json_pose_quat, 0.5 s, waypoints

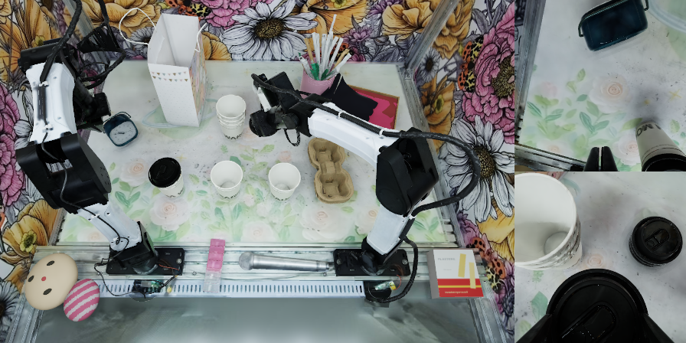R 376 -14 150, 53 31 -79, 50 -87 0, 68. L 304 421 200, 8 3 -100, 36 -93 0, 5. Camera -183 24 889, 46 -2 -89, 0 -100 2
{"right": {"position": [0.376, -0.014, 0.150], "rotation": [0.084, -0.914, -0.245, -0.314], "gripper": 0.068}, "left": {"position": [0.304, 0.421, 0.200], "rotation": [0.008, -0.982, -0.186, -0.041], "gripper": 0.005}}

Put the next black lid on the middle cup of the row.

{"right": {"position": [0.168, 0.049, 0.184], "rotation": [0.086, -0.908, -0.260, -0.318], "gripper": 0.066}}
